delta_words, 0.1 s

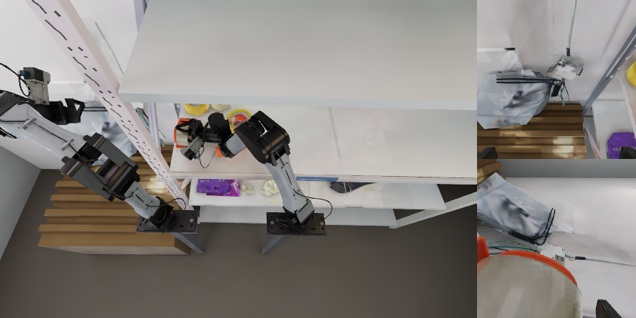R -218 771 521, -96 17 24, -17 -99 3, 57. L -510 547 461, 2 57 82, 100 -2 -1, 92. Camera 851, 1 89 46, 100 -1 0

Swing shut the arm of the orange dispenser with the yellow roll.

R right 5 tipaway 0 open 1 L right 0
